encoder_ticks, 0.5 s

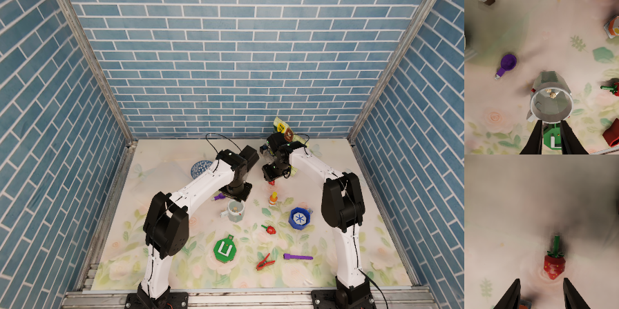R joints 22 128 108 -54 -3 -6, 460 -111 66, 22 15 -96, 46 -88 -3, 43. L joints -40 116 106 -73 -1 -14, 321 40 134, 10 -7 -99, -43 -90 2, 20. Camera -112 71 916, 63 -2 -77, -2 -100 1
2295,3508,3279,1430,2014,1983,43,1597,3365,3252,1216,2040,1889,20

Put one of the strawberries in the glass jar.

2288,3510,3292,1399,2040,2013,42,1596,3352,3253,1225,2048,1881,20
